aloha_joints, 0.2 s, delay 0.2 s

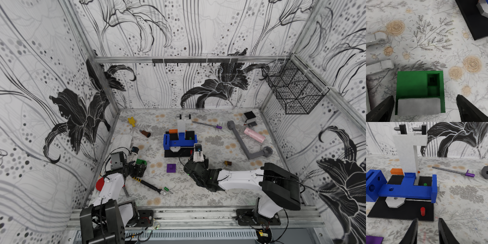R joints 66 95 47 8 56 35, 279 -12 141, 94 7 -35, 7 -100 0, 29. L joints 15 63 24 -21 22 26, 251 317 53, 56 -22 -80, -31 -95 4, 83. Camera -129 58 895, 64 0 -77, -1 -100 -1
[0.268, 1.095, 0.413, -0.374, 0.386, 0.460, 0.87, 1.155, 1.656, 0.826, 0.136, 0.971, 0.606, 0.31]

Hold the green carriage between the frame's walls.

[0.256, 1.083, 0.392, -0.325, 0.334, 0.445, 0.88, 1.155, 1.656, 0.826, 0.136, 0.971, 0.606, 0.31]
